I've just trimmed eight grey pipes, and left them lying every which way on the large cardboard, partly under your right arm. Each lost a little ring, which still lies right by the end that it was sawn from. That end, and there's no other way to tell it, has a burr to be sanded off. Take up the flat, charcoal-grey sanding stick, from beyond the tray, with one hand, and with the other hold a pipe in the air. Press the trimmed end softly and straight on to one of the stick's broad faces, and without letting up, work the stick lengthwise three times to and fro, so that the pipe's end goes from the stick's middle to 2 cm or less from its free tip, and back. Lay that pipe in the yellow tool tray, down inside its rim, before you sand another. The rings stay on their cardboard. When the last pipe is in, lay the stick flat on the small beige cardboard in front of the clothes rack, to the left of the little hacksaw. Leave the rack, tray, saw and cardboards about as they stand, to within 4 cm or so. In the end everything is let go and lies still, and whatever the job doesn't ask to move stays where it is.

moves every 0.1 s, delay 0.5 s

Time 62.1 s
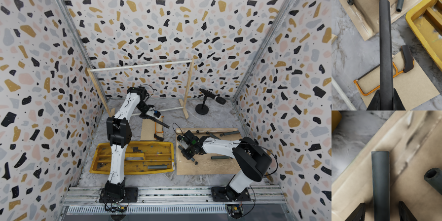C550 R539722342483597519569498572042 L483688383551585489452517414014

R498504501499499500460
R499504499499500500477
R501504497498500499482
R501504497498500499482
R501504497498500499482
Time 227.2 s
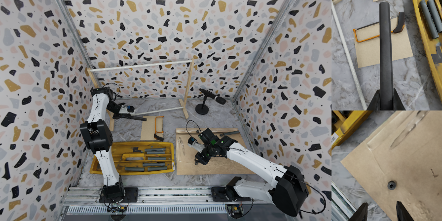C550 R552699326472596508559510580037 L443680381555583508488517402014

R530490505505504501500
R540492507505507500500
R528491505505504500500
R527491504505502500505
R530492505506503500505
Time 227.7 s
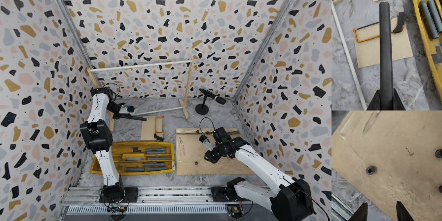C550 R566699327476596512568508573037 L443680381555583508488517402014

R540492507506507499500
R528492505506503499500
R527492505505502499500
R531494506505503499500
R540495508505506499500
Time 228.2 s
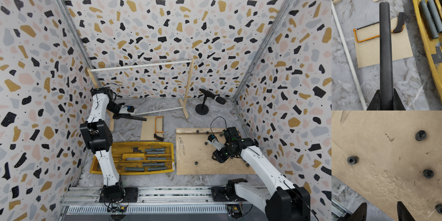C550 R579700328478597514575507566040 L443680381555583508488517402014

R529492508505503498500
R529491511506502498500
R533489514507503497500
R545489516508507496500
R534487516509504495500
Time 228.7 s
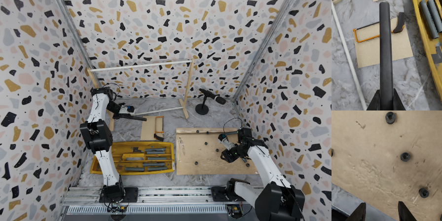C550 R594701329481597516582506557041 L443680381555583508488517402014

R535487517509503494500
R538487516508504494500
R543488516507506495500
R538487516507505494500
R532487515507503494500
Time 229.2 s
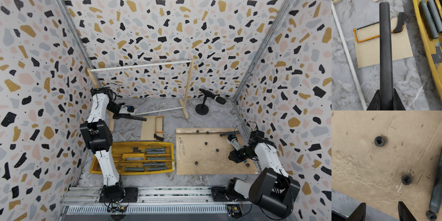C550 R607704328482597516588508548041 L443680381555583508488517402014

R528486513507503494500
R527487512506504494500
R525486512506503494500
R522486511506503494500
R521486510505502494500
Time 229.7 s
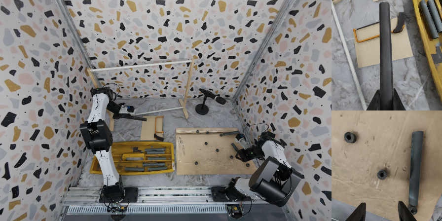C550 R618705330485597518591507541041 L443680381555583508488517402014

R521486510505502494500
R521486510505502495500
R521486509505503494500
R518486509505503494500
R515485509505502494500
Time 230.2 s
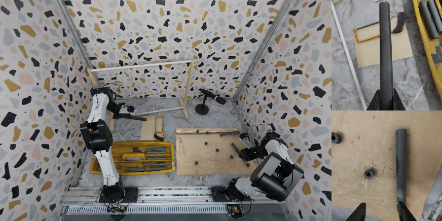C550 R624706332486597520592505538041 L443680381555583508488517402014

R513485508504501495500
R513485508504501495500
R512486507504501495500
R511486506504501495500
R509488505503501496500
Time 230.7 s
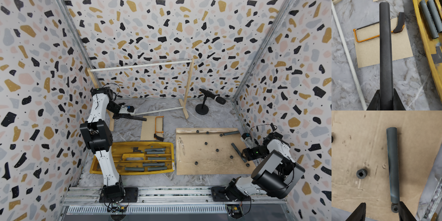C550 R627706332487597520593505536041 L443680381555583508488517402014

R506490503503501496500
R504493501502500497500
R502496500
hold
hold
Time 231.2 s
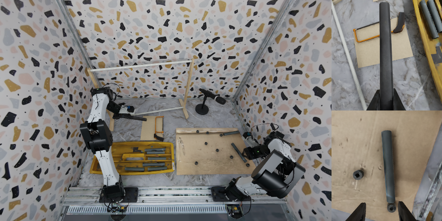C550 R629705334489597522593502536041 L443680381555583508488517402014

hold
R498505504
R497509508
R495519517
R491530525
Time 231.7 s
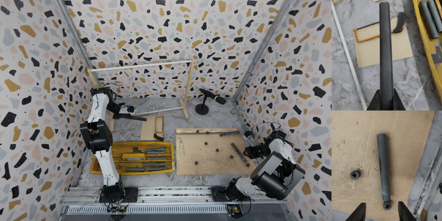C550 R630702334492597524593499536041 L443680381555583508488517402014

R491530520498501502500
R492535517498502502500
R494537517499503501500
R494540513
R494540507
R498531503
R499524502
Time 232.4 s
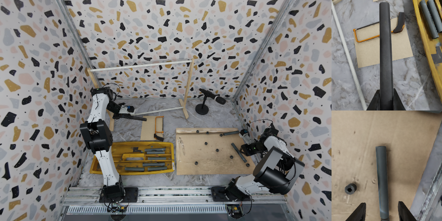C550 R629708341492597524592498538041 L443680381555583508488517402014

R498517502
R496513500
R495511497
R494511496498501503500
R493511495497501503500
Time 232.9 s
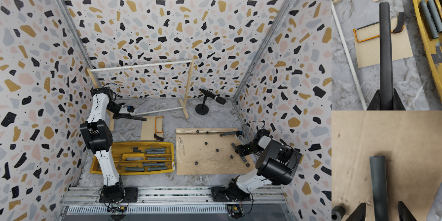C550 R628719344492597524593498537041 L443680381555583508488517402014

R492511495497501503500
R493509495498501503500
R495505497
R496504498499500501460
R496504498499500501460
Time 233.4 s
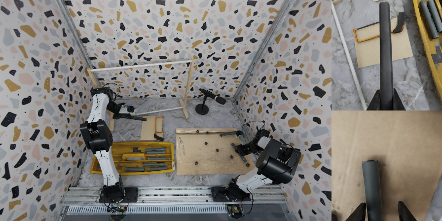C550 R629720346494596526593496537041 L443680381555583508488517402014

R497504497499500501479
R498504497499500501483
R498504497499500501483
R498504497499499501483
R498498497
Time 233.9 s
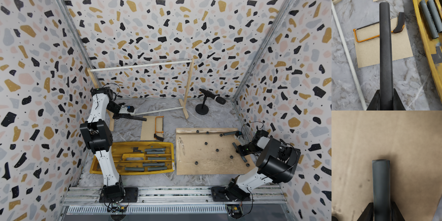C550 R628722345493597525593498536021 L443680381555583508488517402014

R498492497
R498478497
R498463497
R499460499
R496452507501502501490
R489451510500504504490
R487458508499504505490
R477465510499508510490
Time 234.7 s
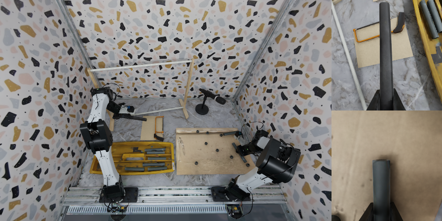C550 R627721344491597523593500536018 L443680381555583508488517402014

R468471511498511515490
R469476512499510514490
R467475516501512516490
R465476518501514518490
R469477517501512516490
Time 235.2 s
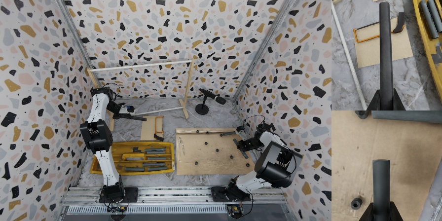C550 R625710346489597521594503534018 L443680381555583508488517402014

R467476520502513517490
R464476522503514519490
R469478520503512517490
R467476522505513518490
R465474525506514519490
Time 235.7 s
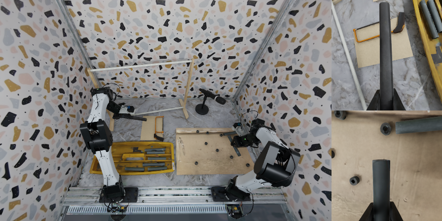C550 R612705349476595519596520521018 L443680381555583508488517402014

R470475524507512516490
R466474523508513518490
R464472523509514519490
R469473521509512516490
R467470524512512517490 L503500501500501500490
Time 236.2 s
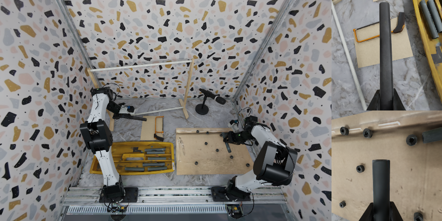C550 R600702354462590521592538507018 L443680381555583508488517402014

R466469527513514518490 L507501502500502500490
R471471524512512516490 L506501502
R469467528514512516490 L516502503500505500490
R468464532516514517490 L525503504500508500490
R472466527516511515490 L524504504500507500490
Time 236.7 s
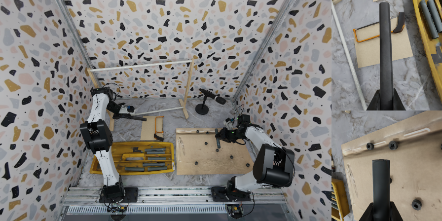C550 R587699359450581530584554494018 L443680381555583508488517402014

R472464528517512515490 L530506504500509500490
R473461532519513515490 L534508503499510500490
R474461531519513513490 L535509504499510500490
R473459531520513513490 L541510502499512500490
R476457534522515513490 L541509500499512500490
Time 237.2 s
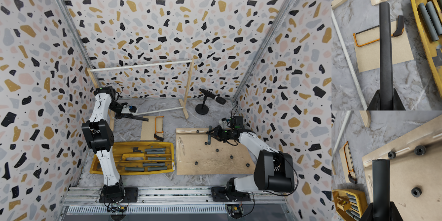C550 R574697363443570542572568485018 L448679381555583506483518403014

R478456534522516512490 L540509500500511500490
R476456534523516512490 L541509498500512500490
R476456535524517512490 L542509496500512500490
R478460533523517512490 L540509497500511500490
R480460532523517512490 L541510494500512500490
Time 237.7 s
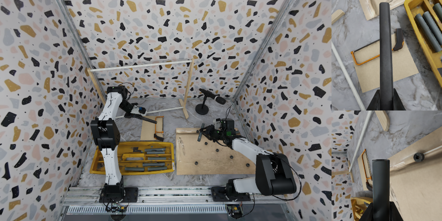C550 R561695368439558554559579482018 L462681382555583498470517406014

R483456531523517512490 L539509493500511500490
R486455529523516512490 L535509493500510500490
R492457524520513510490 L525507496500507500490
R494460519518512509490 L520507498500506500490
R493462515517510507490 L518507498500505500490
